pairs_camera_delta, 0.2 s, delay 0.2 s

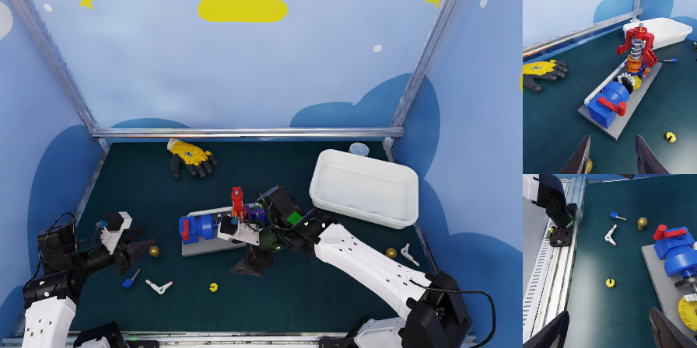R -59 198 728, -75 46 47, 0 -71 70, 73. L -295 162 754, 65 -27 71, 71 55 -44, 42. Camera 883, 0 -64 -77

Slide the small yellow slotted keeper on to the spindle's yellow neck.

R: position x=-20 y=+41 z=+46 rotation rx=+3.2 ry=+4.2 rz=-2.8 grip=+1 | L: position x=+0 y=+0 z=+0 grip=-1
